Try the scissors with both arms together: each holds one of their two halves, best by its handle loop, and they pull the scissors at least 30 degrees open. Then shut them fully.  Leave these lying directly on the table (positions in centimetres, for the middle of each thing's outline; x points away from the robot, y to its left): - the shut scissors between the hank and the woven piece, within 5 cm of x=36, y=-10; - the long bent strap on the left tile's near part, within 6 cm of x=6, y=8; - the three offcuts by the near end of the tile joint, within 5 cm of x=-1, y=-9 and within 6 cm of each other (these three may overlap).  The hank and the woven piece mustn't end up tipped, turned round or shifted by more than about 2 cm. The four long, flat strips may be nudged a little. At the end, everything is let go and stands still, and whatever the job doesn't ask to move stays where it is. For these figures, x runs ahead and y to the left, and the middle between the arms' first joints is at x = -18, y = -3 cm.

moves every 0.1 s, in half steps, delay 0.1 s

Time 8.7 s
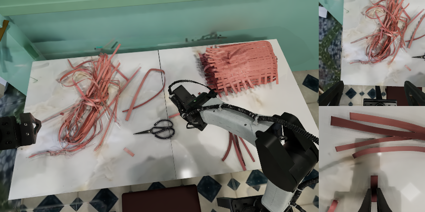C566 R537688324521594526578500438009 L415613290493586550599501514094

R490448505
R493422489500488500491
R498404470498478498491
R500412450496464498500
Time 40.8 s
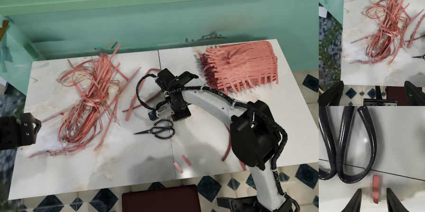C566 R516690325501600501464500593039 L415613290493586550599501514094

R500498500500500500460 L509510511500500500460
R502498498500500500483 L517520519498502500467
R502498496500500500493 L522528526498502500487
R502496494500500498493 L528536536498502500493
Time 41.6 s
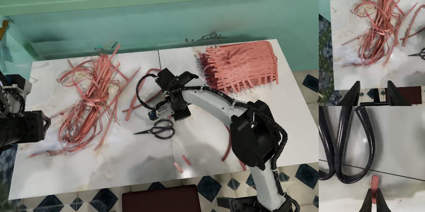C566 R516690325501600501464499593007 L425622296498588547600500505043

R503448492 L532548556498502502500
R503420482498508500493 L532548554498502502500
R502392474500516500493 L530546552498502502500
R500392476502518502493 L521536542
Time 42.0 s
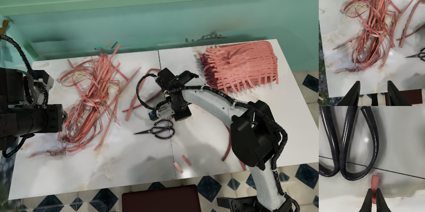C566 R516688324503600499465502594007 L431629303500590544600500500043

R501398460504532502493 L523540542498500502500
R500408446506544504493 L527542544498502502500
R499424428504554502493 L537550551496504502500
R500442414502558502493 L538556553494506502500
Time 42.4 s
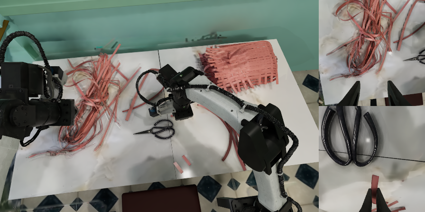C566 R518679319503600500482501598007 L436634309502590543600499496043

R498454416502562502493 L538558553494506502500
R498460422504564504493 L539554551496506502500
R491460429510564507493 L539552551496506502500
R487458433511564509493 L540550553498504502500
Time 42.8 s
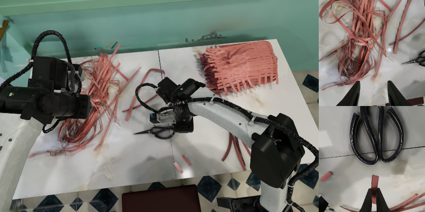C566 R520678306506600496509503600007 L443642316505592538600499490043

R485458433511564509493 L540548555498504502500
R485460435511566509493 L542542557500506502500
R487464435509566509493 L542536561502506502500
R489466433509566509493 L542532563504506502500
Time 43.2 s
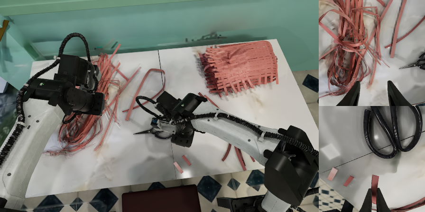C566 R520677295507600497536501593007 L450652321506594533599499486043

R489466433509566511493 L542532563502506502500
R489468431509568511493 L544536561502506502500
R487478433509568511493 L544538559500506502500
R487488435509568511493 L544540557500506502500
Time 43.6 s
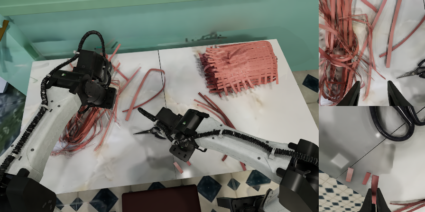C566 R520677285507600497561498580007 L457658329507595531598499480043

R487516451507556511493 L544540557500508502500
R486536465507546511493 L544540555500508502500
R483524483507532513493 L531526540
R476510494507522515493 L531528540500506502500
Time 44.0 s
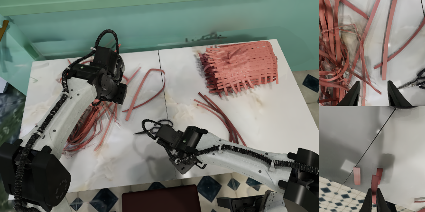C566 R523685278508600497576496564007 L463665336508595529597499477043

R472502500507512515493 L535532543498506504500
R476500498505508510493 L543542549496508504500
R482500495503506508493 L545556541492510505500
R484496493502504506493 L527546518490508505500
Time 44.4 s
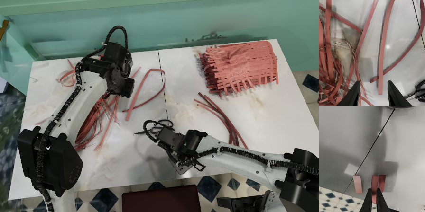C566 R520686279504600499579497561007 L470669345510595530596499473043

R489500491 L521542512490508505500
R489500491 L517536509492508505500
R491502489 L521536514494508506500
R491504489 L520542505492508505500
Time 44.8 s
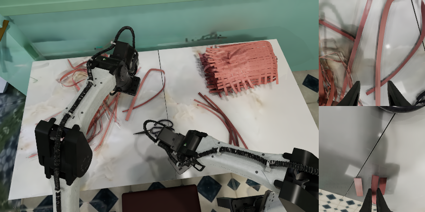C566 R520687279503600500579498561007 L473673348510595529596499471043

R491502489 L514542501490506505500
R491502489 L510538499492504505500
R491500489 L508532499492504505500
R491498489 L506528496494504504500
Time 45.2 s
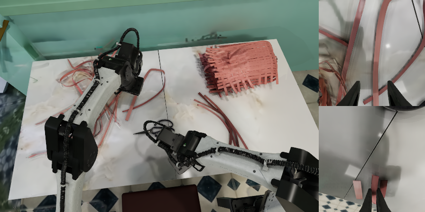C566 R520688279503600500579498561007 L475677349510596527595499470043

R491500489 L506530496494504504500
R491502489 L504532494494504504500
R493504489 L504536496494504504500
R493500489 L504536496494504504500
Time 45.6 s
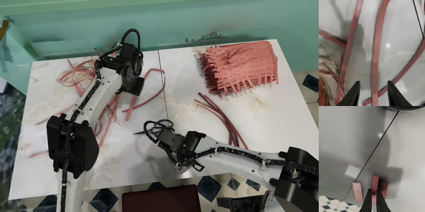C566 R520689279503600500579498561007 L475678350510596527595499470043

R491496489 L504534496494504504500
R491496489 L504528496496504504500
R491496489 L504524496
R491496491 L504524498
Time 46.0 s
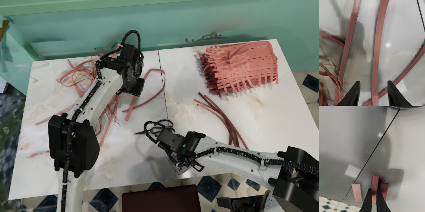C566 R520690279503600499580498560007 L475680350509596526595499470043

R491496491 L504524496
R491496491 L504522498
R491496491 L502516498
R492496493 L500508500
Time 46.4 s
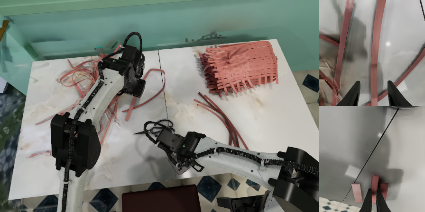C566 R520690279503600500580497560007 L476683349509597524595499469043

R492496493
R492496493
R492496493
R492496493
R492482493500500504514 L498502500
R492468493500500504511 L498506500
R492448493500500504508 L498514500500502500500
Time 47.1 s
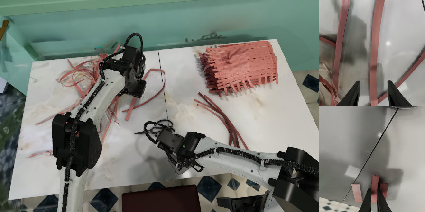C566 R520689279504600500580497560018 L476683349509596525595499468043

R492428493 L496520500
R494404504502494506500 L496524496498504502500
R497388512505488508500 L494526496
R503404514507472511500 L494524496
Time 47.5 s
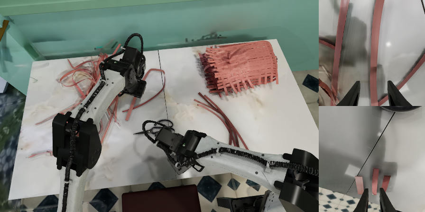C566 R519682279503600501579498561018 L476684350510596526594500467043

R511428515509460511500 L494522494
R515450515509452511500 L494520494
R515460519511448513500 L494520494
R517468521513446515500 L494520494
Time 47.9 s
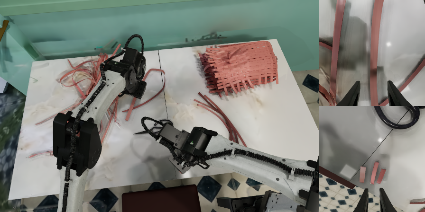C566 R520676281498600504566499575018 L476685350510596526594500466043

R510472523513444519500 L494520494
R502472526512444523500 L495520492
R496470528512442525500 L495520492
R494472526512442527500 L495520492
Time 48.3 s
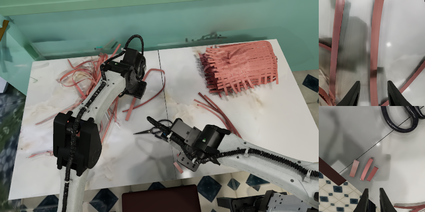C566 R523676283492600505546499589018 L476686350510596526594500466043

R494472524512440529500 L495520492
R494472524510440529500 L495520492
R490472523510440531500 L495520492
R488472523508440531500 L495520492
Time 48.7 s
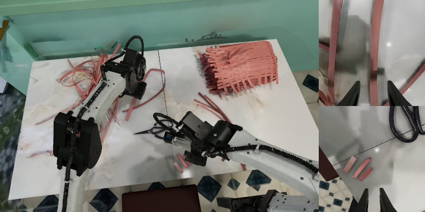C566 R525675286483598503523501597018 L476686350510596526594500466043

R490472521508440531500 L494520494
R492472522508452527500 L495520492
R493474520506466523500 L495518492
R493476516505476516500 L495518492
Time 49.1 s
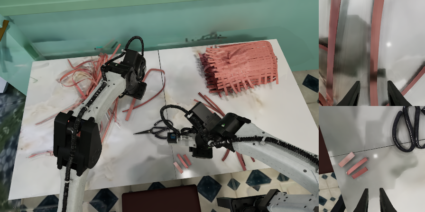C566 R526675289474597500502501600018 L476687350510596526594500466043

R493478518505484514500 L494516494
R495478520505488512500 L494516494
R494480522503490512500 L494514494
R491480517503492510500 L494510494
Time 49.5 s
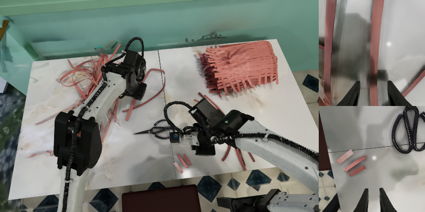C566 R527675291472596499497500600018 L476689349509596525594500466043

R487480513503494510500 L498504498
R485478511503494510500
R485476511503496510500
R485476511503496510500
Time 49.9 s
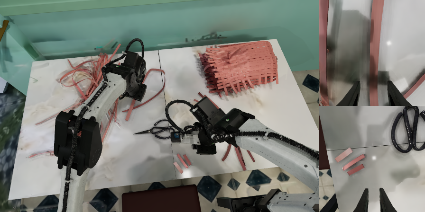C566 R528675291472596498496501600018 L476689349509597524594500466042

R485476511503496510500
R487478511503498510500
R489482509503498508500
R494488506
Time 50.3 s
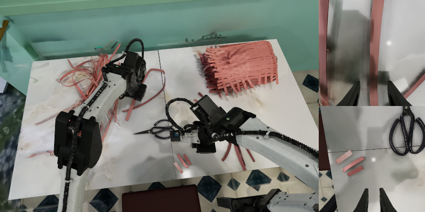C566 R526673292469595498495500600018 L476689349509597524594500466042

R496490504
R498492504
R500494502
R500496502
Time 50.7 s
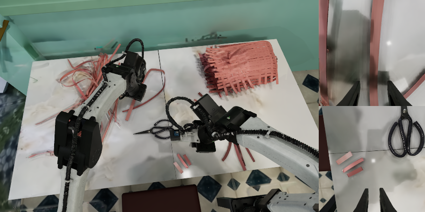C566 R526673292468595498494500600018 L476689349509597524594500466042

R500496502
R500496502
R500496502
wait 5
L500500500500500500460
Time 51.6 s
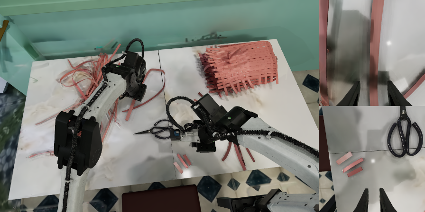C566 R526672292467595499494499600018 L476689349509597524594500466042

L500500500500500500460
L498500500500500500480
L500500500500500500490
L500500500500500500490
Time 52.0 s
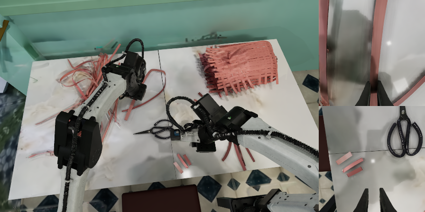C566 R526672292467595499494499600018 L476689349509597524594500466011

L500500500500500500490
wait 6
L515490485
L528478472
L528436468
L530392466
L526378448500508498490
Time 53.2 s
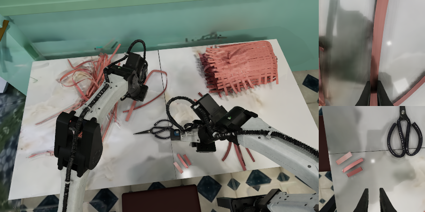C566 R526672292467595499494499600018 L479689346508597523594500465011

L517368435504514496490
L510374420506520496490
L510400409504524496490
L515430403502528496490
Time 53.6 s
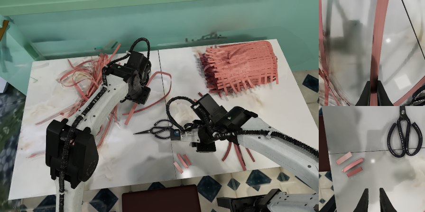C566 R526672292467595499494499600018 L480676336510597523591501459011

L519452399502530496490
L521456431504524494490
L518450441511526491490
L512446443513526487490
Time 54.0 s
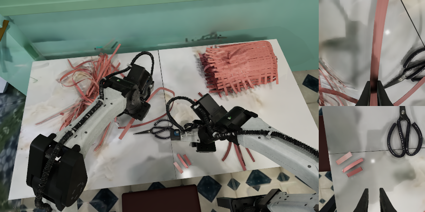C566 R526672292467595499494499600018 L481676321509598517585501448011

L504450422511530489490
L512446445513524489490
L508450448513526487490
L498456444511526487490
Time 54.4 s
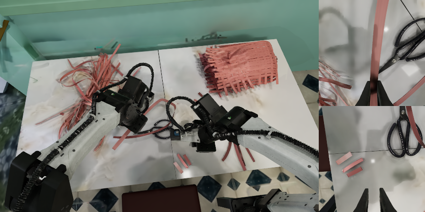C566 R526672292467595499494499600018 L479674310512598516579501439011

L483462425509530489490
L490458445509524489490
L485458451511526489490
L477464450511526489490
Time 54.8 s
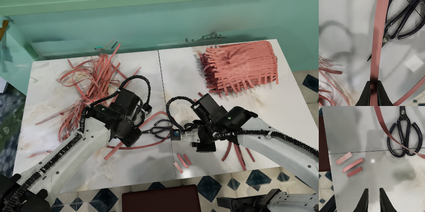C566 R526672292467594499494499600018 L475673299515598515571500430011

L465472431507530490490
L473468450507524488490
L477484456509526489490
L477506452507528490490
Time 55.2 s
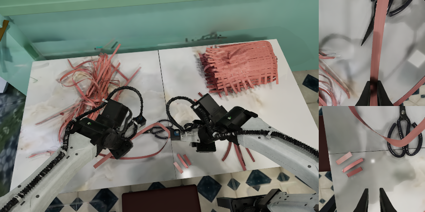C566 R526672292467594499494499600018 L468673290518597514563500422011

L472522444505530490490
L486504467507524490490
L502506494511518489490
L513510509513514487490
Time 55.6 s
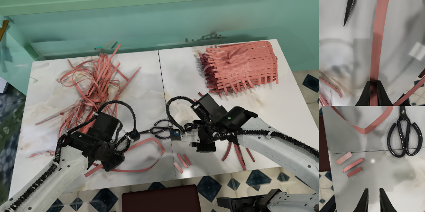C566 R526672292467594499494499600018 L463680282518598509554498416011

L514520507509510489490
L512518507507506490490
L513508509507504490490
L512508507505504490490
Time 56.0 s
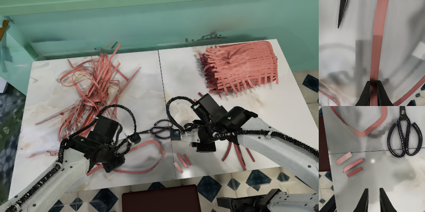C566 R526672292467594499494499600018 L463685282520597511551500414011

L512506505503502490490
L512504505503502492490
L510502503503502492490
L510500503503502492490
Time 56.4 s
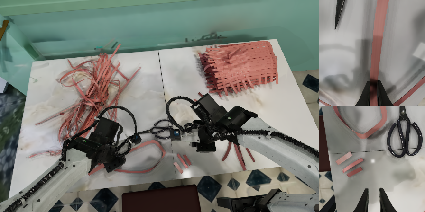C566 R526672292467594499494499600018 L463687282520597512551500414011

L510502501501502492490
L510504501501502492490
L510504499501502492490
L508504499501502492490
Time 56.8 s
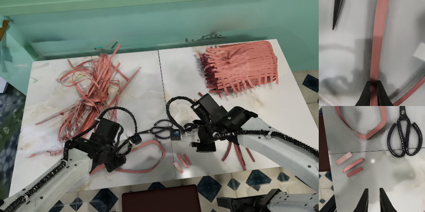C566 R526672292467594499494499600018 L463689282521597512551500414011

L508500501501502492490
L506498498500502494490
L504496498
L504494496
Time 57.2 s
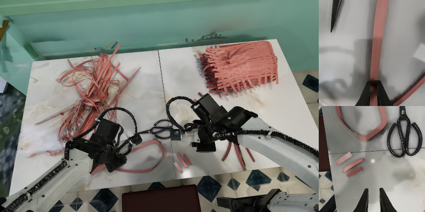C566 R526672292467595499494499600018 L464689283522597513550500414011

L504494496
L504494496
L504494496
L504494496
L504494496
L504494496
L504494496
L502496496
L502496498
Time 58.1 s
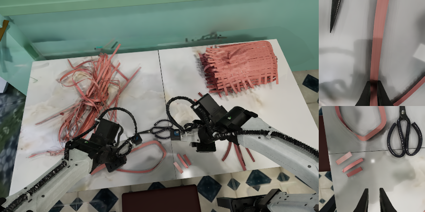C566 R526672292467595499494499600018 L464689282523597512550499413011

L502496500
hold
hold
hold
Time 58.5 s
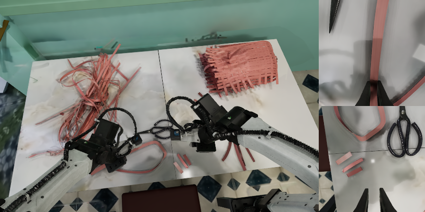C566 R526672292467595499494499600018 L464689282524596512550499413011

hold
hold
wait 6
R498500502500500500506 L500498502500498500536
R496500504500500500506 L500498502500498500536
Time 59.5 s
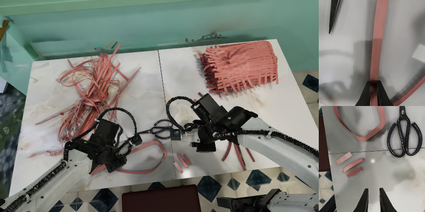C566 R526672292467595499494499600020 L465689282524596512550499413020

R493500508 L500476502500498500526
R489500511 L500454504
R485502517 L502442506496486498500
R483506519 L503440508490474493500
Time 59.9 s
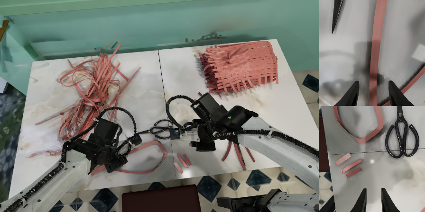C566 R524671294466594501494497600023 L465684283525596514551499414046

R483512519 L502458502483462491500
R483514519494500496500 L502470494477456488500
R480514521494500496500 L504476494475452484500
R478514523494500496500 L510476499475450482500
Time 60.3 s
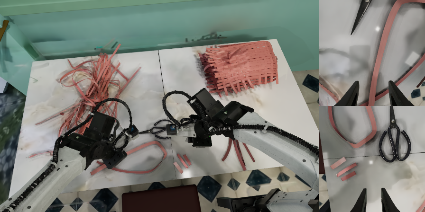C566 R521670298465594501494496600023 L465679284527595512566491425046

R480516521494500496500 L512474505477448480500
R480518521494500494500 L513476509479448480500
R478518521492500493500 L515478509481448479500
R478518521492500493500 L515478511484448477500
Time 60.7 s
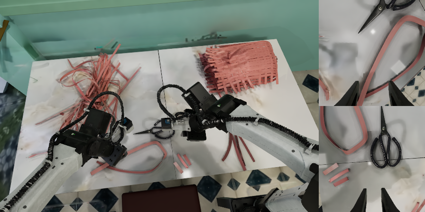C566 R517670303465594503494495600023 L466676286533594511581478445046

R479520519492500493500 L517476515486448475500
R481522515490500493500 L519474519490448475500
R481522515491500491500 L521474522492450473500
R481522515491500491500 L520474525496450474500
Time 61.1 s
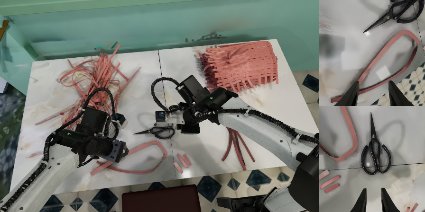C566 R512669309464593504494494600023 L468673287539591513589466469046

R481524515491500491500 L520478527498448472500
R483526513489500491500 L518484525500448472500
R481530513489500491500 L518488523500448472500
R481530511489500491500 L518488527502448472500
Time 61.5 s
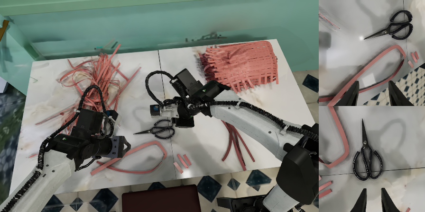C566 R508669314464593504494493600023 L470670289545586522589456492046

R483534511489500491500 L520484531506448472500
R483538511489500491500 L520484533508448472500
R485544507489500491500 L519482537512448473500
R486548505489500491500 L519482539514448473500
